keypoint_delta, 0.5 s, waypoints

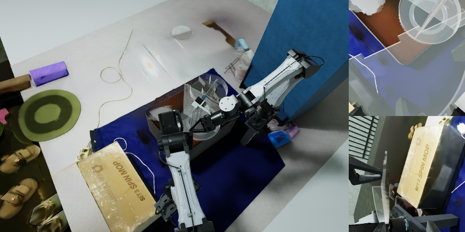R 80 745 384, -87 43 -24, 24 80 55, 44. L 14 746 340, 12 88 46, 99 -10 -7, 84. Camera 1023, 0 86 52, 100 0 0

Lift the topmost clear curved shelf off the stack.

R492487499498492502492487496 L504497501511485509523494518
